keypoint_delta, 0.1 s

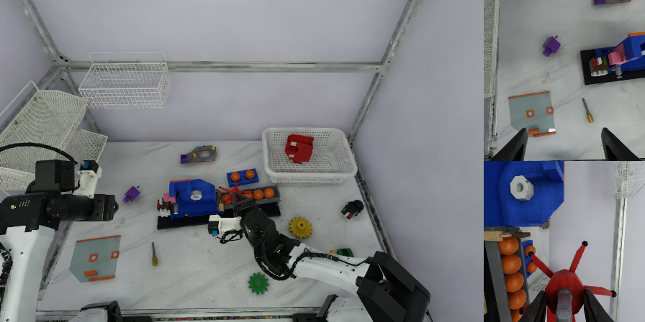R -6 694 435, -39 23 89, -6 -97 22, 36. L -370 623 363, 0 86 51, 100 0 1, 71. Camera 891, 1 76 65, 100 -1 0

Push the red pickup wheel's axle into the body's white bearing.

R469483487472433504478503483 L500500500496500500505500500
